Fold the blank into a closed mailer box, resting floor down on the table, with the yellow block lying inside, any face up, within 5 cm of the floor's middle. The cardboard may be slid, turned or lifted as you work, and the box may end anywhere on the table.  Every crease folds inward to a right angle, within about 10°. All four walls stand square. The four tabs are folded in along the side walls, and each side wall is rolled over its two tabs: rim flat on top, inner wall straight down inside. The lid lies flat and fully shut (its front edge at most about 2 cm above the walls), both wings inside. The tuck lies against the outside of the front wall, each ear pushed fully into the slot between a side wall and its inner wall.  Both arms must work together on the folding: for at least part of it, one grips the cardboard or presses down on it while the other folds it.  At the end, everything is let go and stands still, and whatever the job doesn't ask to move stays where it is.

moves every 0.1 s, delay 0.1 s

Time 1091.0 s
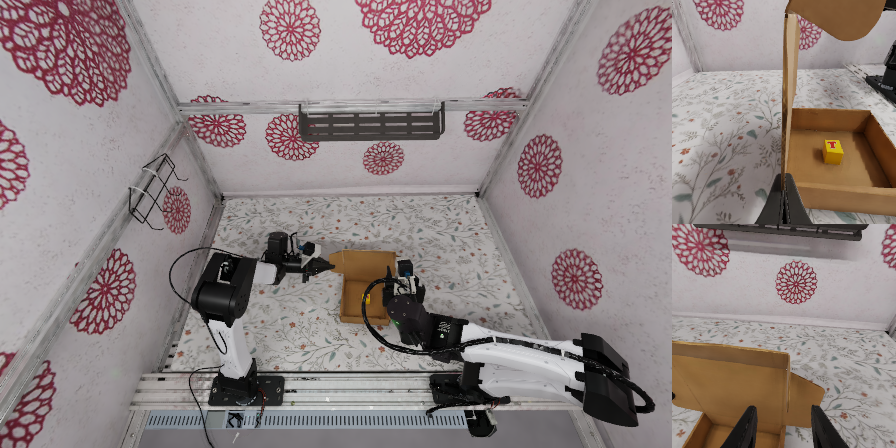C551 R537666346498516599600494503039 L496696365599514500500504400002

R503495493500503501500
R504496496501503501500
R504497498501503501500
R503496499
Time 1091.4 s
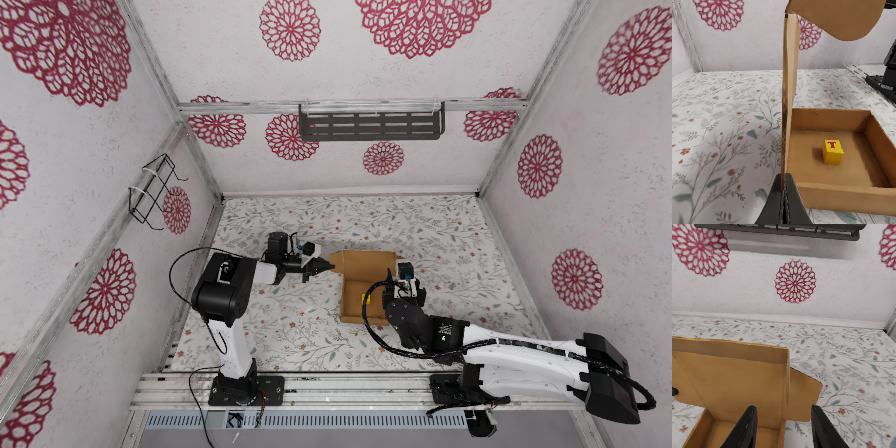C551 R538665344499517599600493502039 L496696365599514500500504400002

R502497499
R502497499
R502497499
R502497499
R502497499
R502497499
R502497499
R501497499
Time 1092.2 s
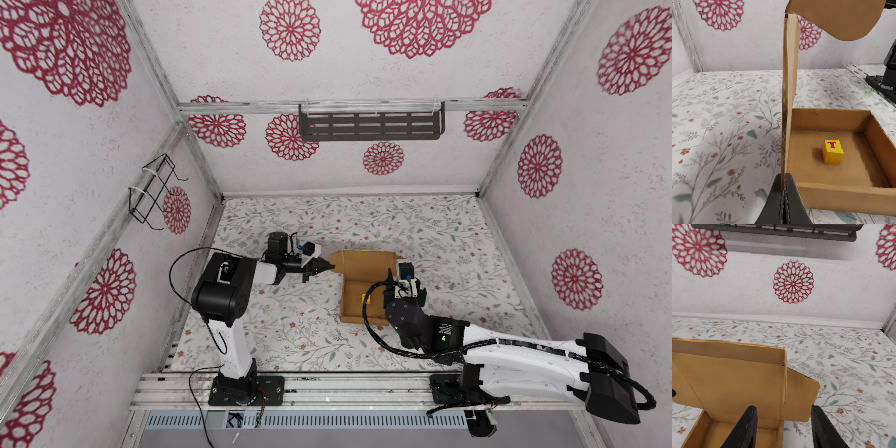C551 R538665344500516599600494501039 L496696365599514500500504400002

R500497499
R500497500
R500498500
hold
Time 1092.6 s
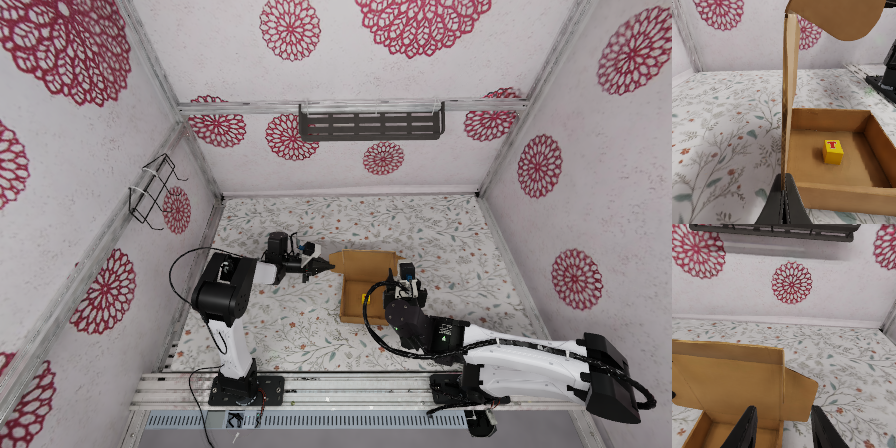C551 R538664344501516599600495500039 L496696365599514500500504400002

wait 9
R499502507500501501495
R498505513500502502495 L501500501
R496507518500503502495
R495508519500503503500
R493506516
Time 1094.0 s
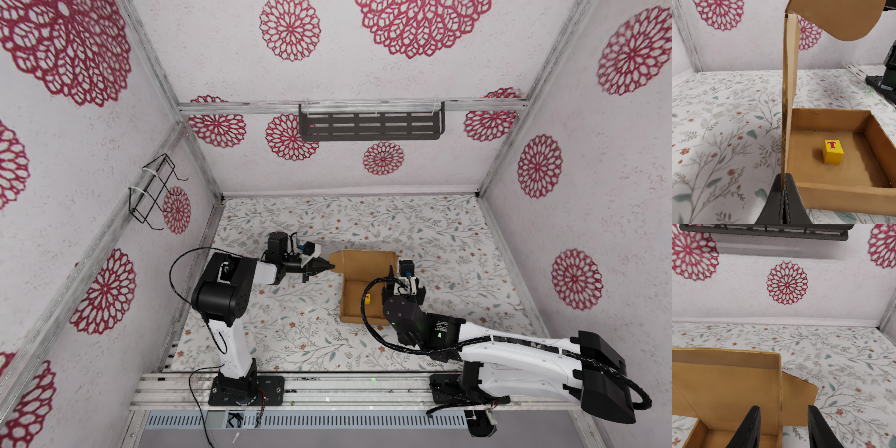C551 R539666347505516599600495496033 L496696365599514500500503400002

R494502513500499503493
R494501512500498502495
R495500509
R494502509
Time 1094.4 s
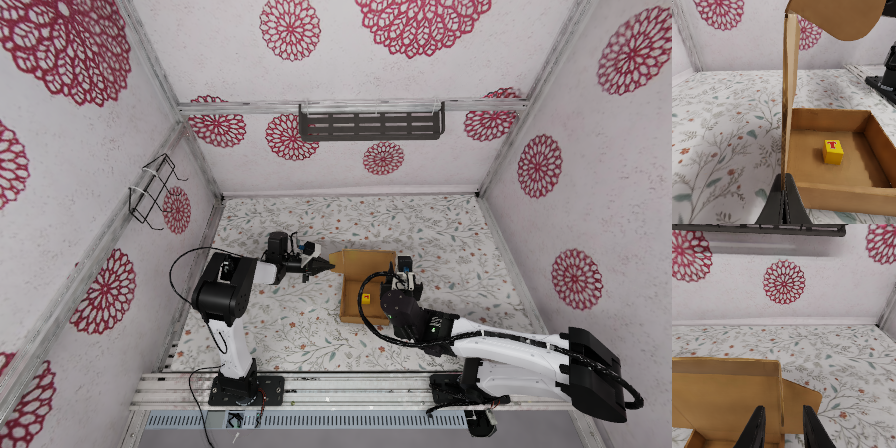C551 R538667350506516599600497494027 L496696365599513500500503400002

R494502510
R495502509
R495502510
R495502511
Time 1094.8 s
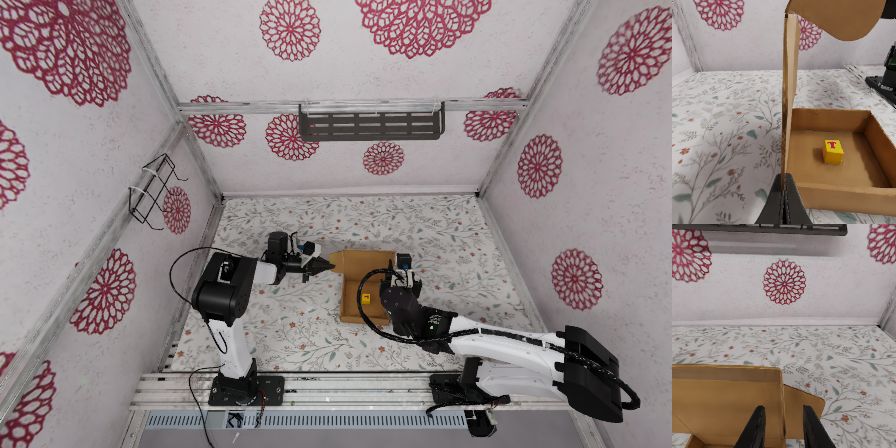C551 R538667352506516599600497494027 L496696365599513500500503400002

R495502509
R495502507
R495501504
R496501504
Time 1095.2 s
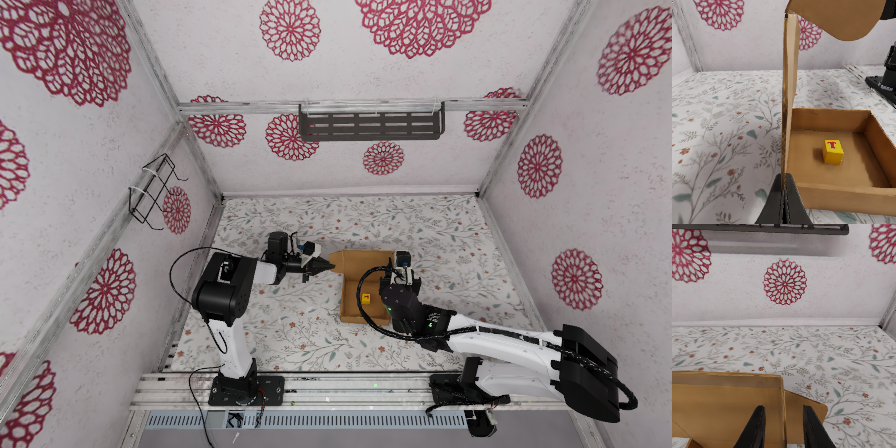C551 R538667353506516599600498494027 L496696365599513500500503400002

R496501504
R496501504
R496502504
R497501504500498500495
R497502504500498500495
R497502504500498500492
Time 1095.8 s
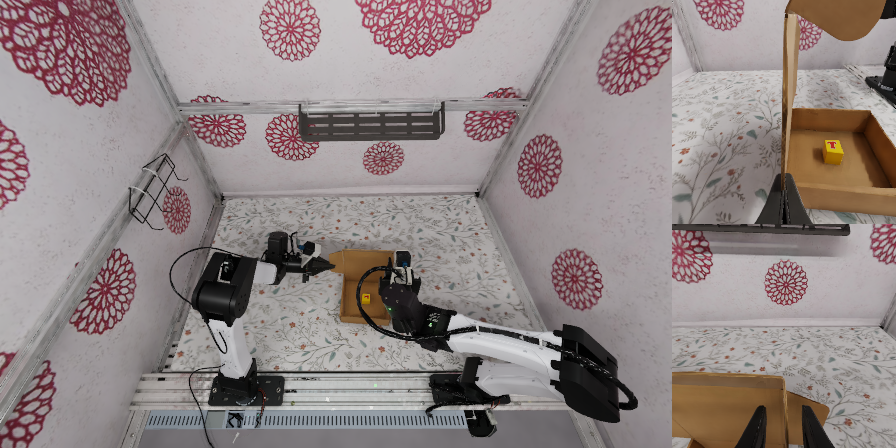C551 R538667353506516599600498495025 L496696365599513500500503400002

R497502503500498500492
R497503503500499500492
R497503503500499499492
R497503503500499499493
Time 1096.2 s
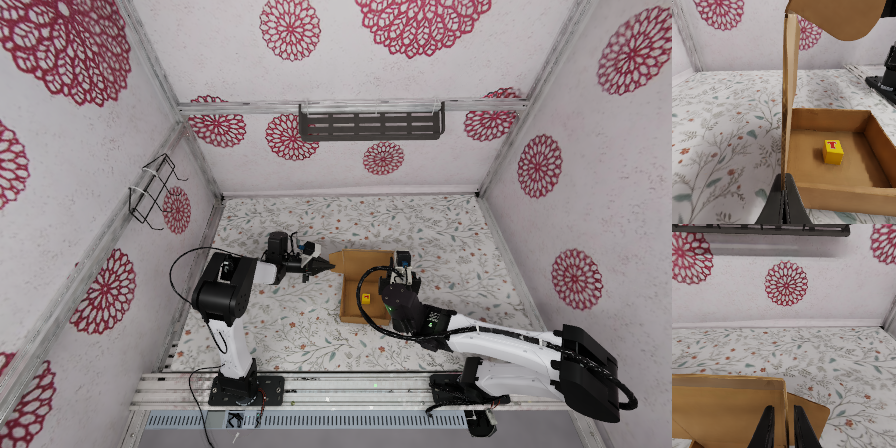C551 R538667354505515599600498495013 L496696365599513500500503400002

R497503503500499499495
R498503503500499500495
R498503503500499500495
R497503503
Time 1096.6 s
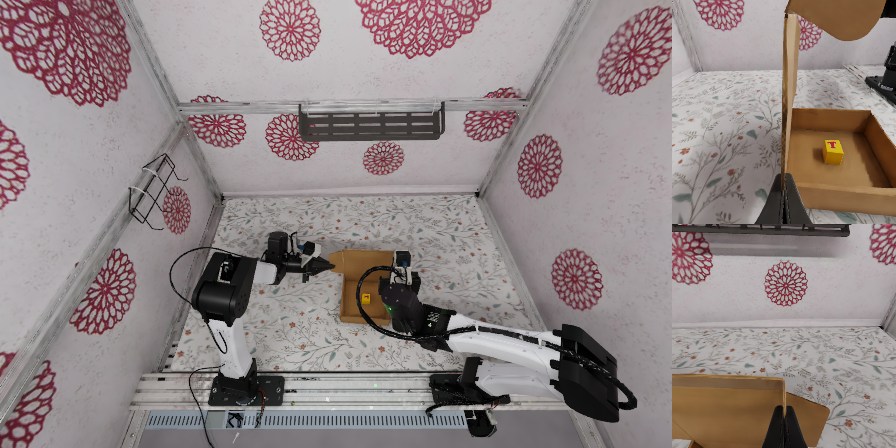C551 R538667354506515599600498494002 L496696365599513500500503400002

R497503503
R497503503
R497503503499498500506
R497503503
R497503502
R497503502
R497503502
R497503502
R497503502
R497503502
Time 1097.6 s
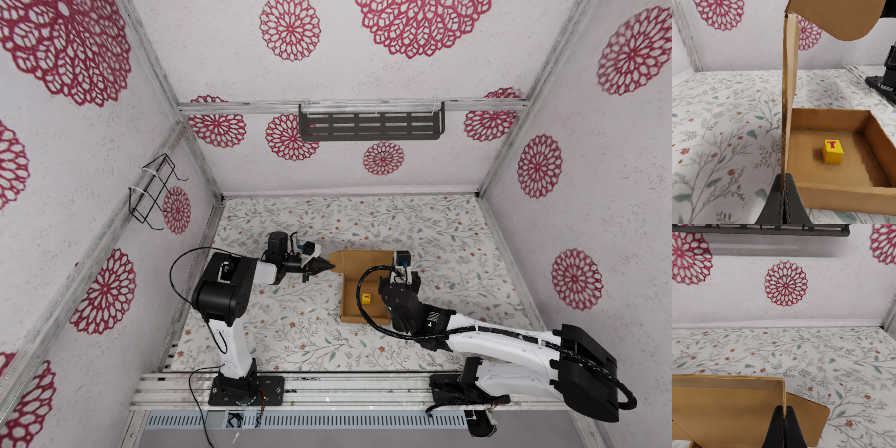C551 R538667354506515599600498494002 L496696365599513500500503400002

R497503501
R498502501
R498502500
R498502500
R498503500
R498502500
R498502500
R498502500
R498502500
R498502500
R498502500500499499538
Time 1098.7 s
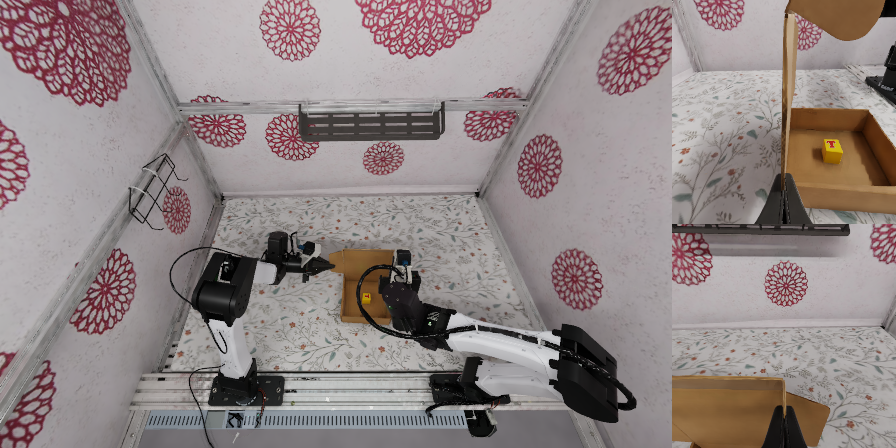C551 R538667354506515599600499494002 L496696365599513500500503400002

R499501500500499499538 L501500501
R501499500500501500522
R504496499
R505494488
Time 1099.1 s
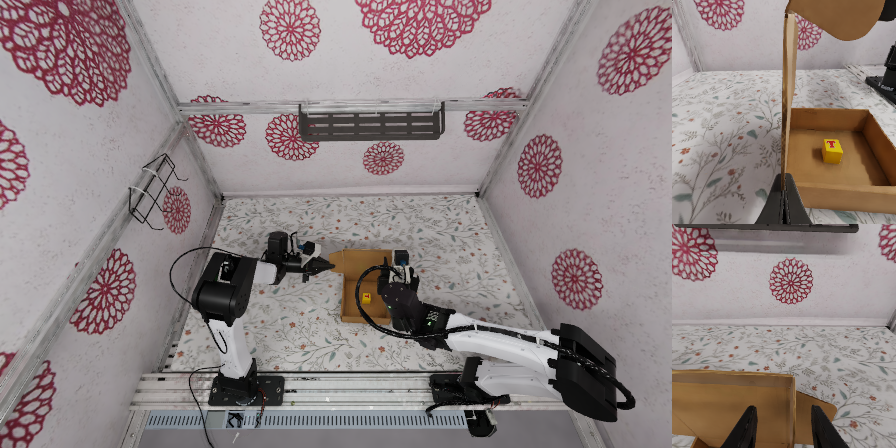C551 R537668354503517599600498497039 L496696365599513500500503400002

R504492477
R506490467501503501500
R508488464502504502500
R516493477502501498500
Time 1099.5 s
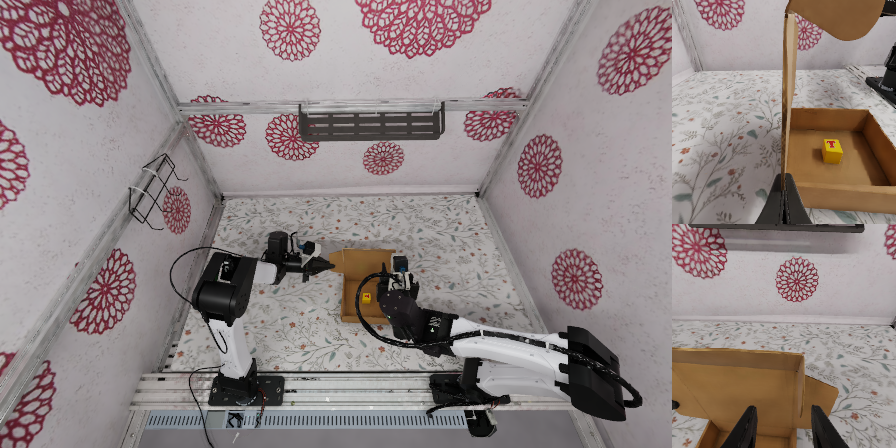C551 R534666348499517598600498501039 L496696365599513500500503400002

R522498489502497494500
R525502498501493491500
R521506501500488488500
R513506501500485487500
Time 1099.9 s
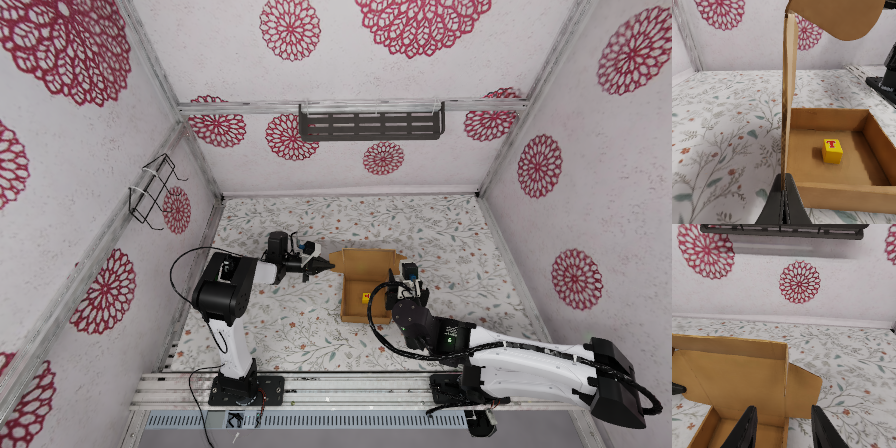C551 R539664344494517598600496507039 L496696365599513500500503400002

R509507500500482487500
R506508500500481487500
R506508500500480487500
R504510499499479486500
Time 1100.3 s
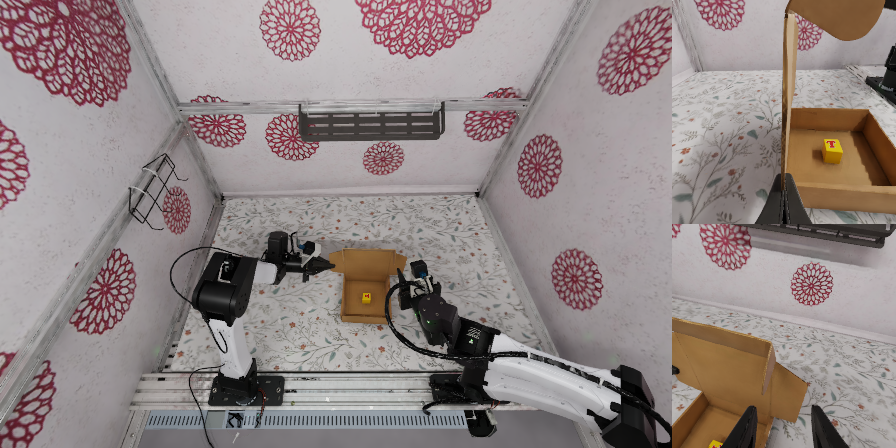C551 R544664345482518597597487521039 L496696365599513500500503400002

R504513497498479485500
R503516496497478485500
R502518495497477485500
R501520495496477485500
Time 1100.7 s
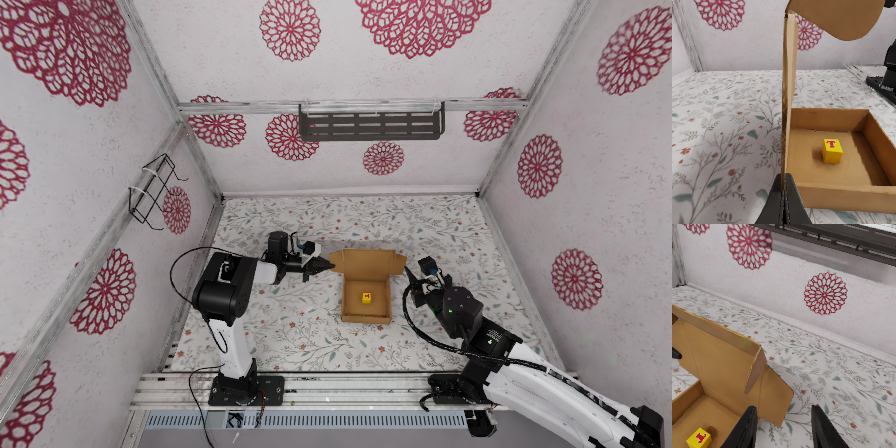C551 R549663346468519593591477535039 L496696365599513500500503400002

R500519493496476486500
R498523495496475492500
R497525497496474499500
R494527499496472505500
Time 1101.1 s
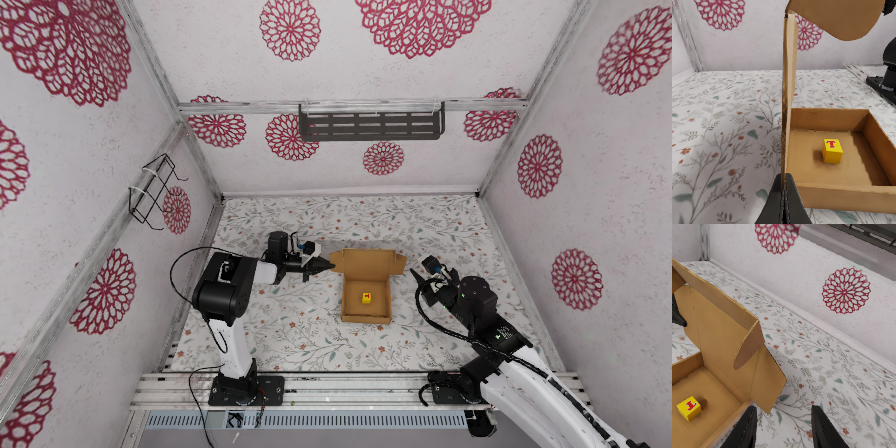C551 R553667348456526586581469551039 L496696365599513500500503400002

R492530499495471507500
R490525499497470509500
R490517498500471511500
R491514498502471512500
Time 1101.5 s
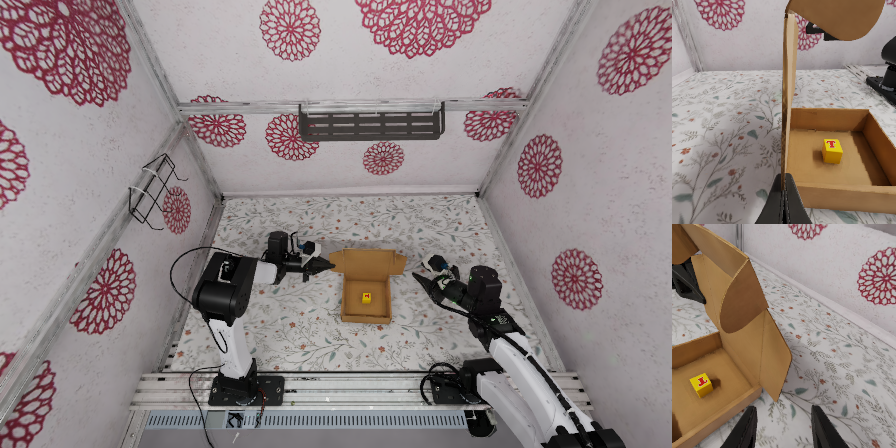C551 R555679351438532572570481568039 L496696365599513500500503400002

R493513498502472511500
R495513499503473511500
R497512500503474511500
R498504502506476510500
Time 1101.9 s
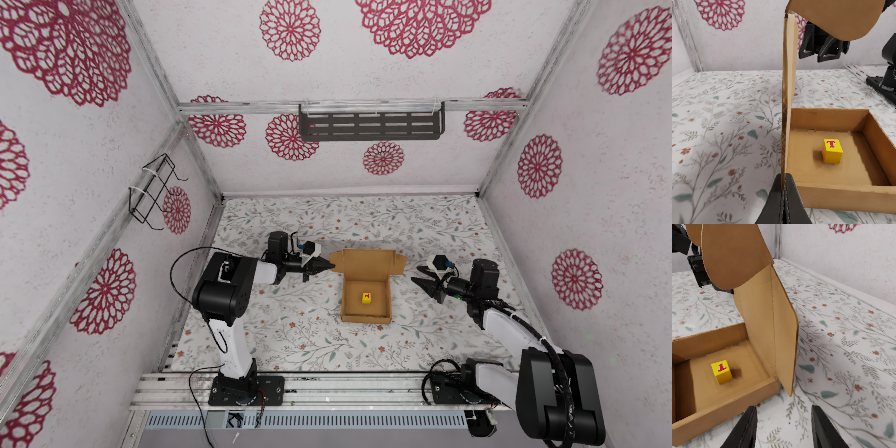C551 R556689353421529554555495584039 L496696365599513500500503400002

R499501502506479509500
R499502499505482508500
R498502494502487506500
R498505492499489505500
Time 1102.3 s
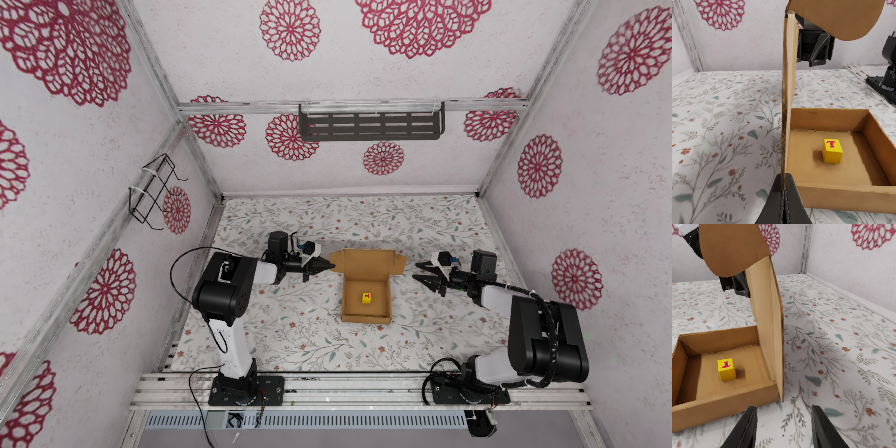C551 R557691357410520539539495592039 L496696365599513500500503400002

R498506491498491505500
R500508493496491505500
R500510492495492505500
R500509492494492506500
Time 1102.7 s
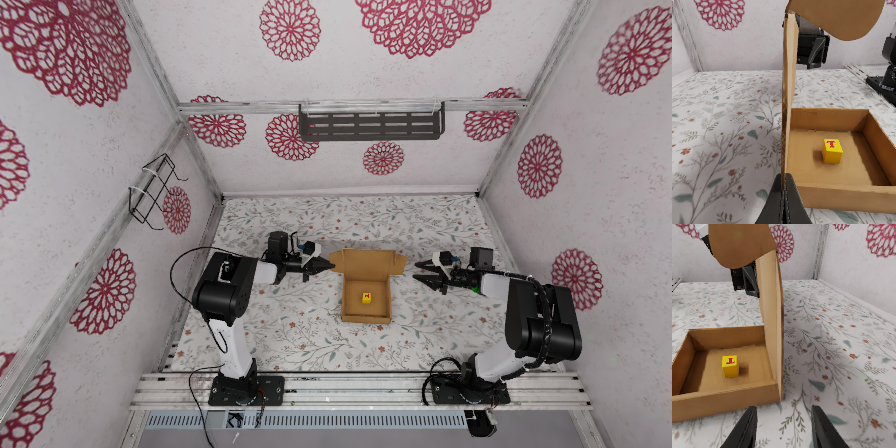C551 R557692358407517532531493595039 L496696365599513500500503400002

R499509490494492506500
R498506488493495505500
R497502486494497505500
R497499485494498504500
